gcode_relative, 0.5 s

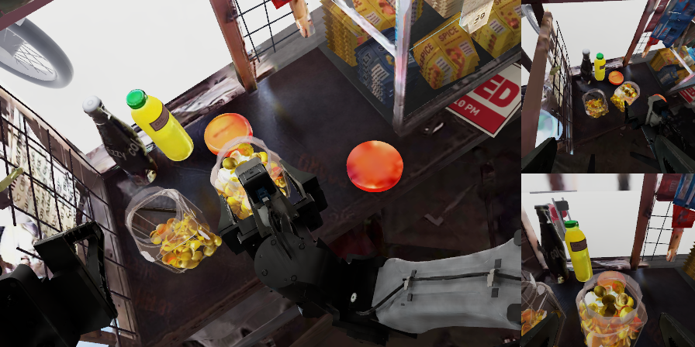R 306 51 160, 96 22 -18, 23 -97 0, 91. L 175 199 425, 78 -10 -62, -4 -99 11, 92. Camera 16 -8 744, 46 7 -88, -24 -95 -21

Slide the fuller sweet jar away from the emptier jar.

T1 G91 G1 X29.9 Y1.6 Z-14.6 A-0.2 B0.1 C-1.5 S92.2
T2 G91 G1 X0.0 Y0.0 Z0.0 A0.0 B0.0 C0.0 S92.2
